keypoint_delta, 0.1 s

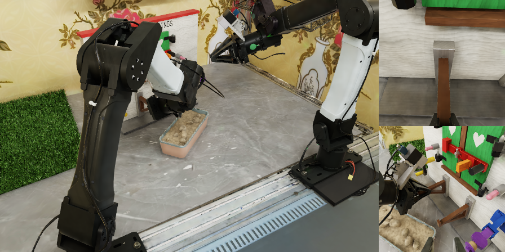R 76 336 860, -94 34 -7, -7 0 100, 19. L -114 467 794, -56 49 67, 76 -2 65, 11. Camera 545, 0 56 83, 100 0 0

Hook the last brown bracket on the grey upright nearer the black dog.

R500500500500500505500500496 L502510501492500492509499506
